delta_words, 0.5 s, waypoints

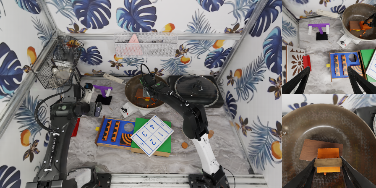R 71 766 630, 3 77 63, 100 2 -6, 56. L -247 640 426, 11 79 61, 98 0 -18, 88. Camera 902, 1 78 62, 100 -1 0

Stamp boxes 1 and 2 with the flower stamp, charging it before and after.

R right 4 up 10 away 10 tipaway 3 cw 2 tipleft 1 close 40 L right 0 tipaway 0 open 1
